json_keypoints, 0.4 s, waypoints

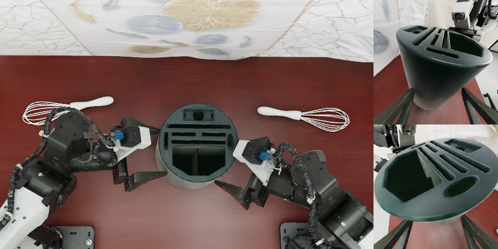R 161 -87 149, 35 82 -45, 86 -47 -18, 85. L 187 56 152, 8 -94 -34, -97 -15 20, 86. Camera 108 -1 954, 16 0 -99, -2 -100 0
{"right": {"points": [119.2, -185.9, 202.8, 115.6, -62.7, 158.4, 206.7, -112.1, 139.0]}, "left": {"points": [177.1, 168.8, 192.7, 135.5, 48.0, 163.1, 237.6, 64.4, 141.5]}}

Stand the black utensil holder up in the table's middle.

{"right": {"points": [118.2, -180.5, 196.9, 113.8, -56.7, 154.6, 206.2, -102.5, 139.6]}, "left": {"points": [171.5, 167.4, 175.4, 131.2, 46.3, 146.6, 231.9, 63.1, 124.5]}}
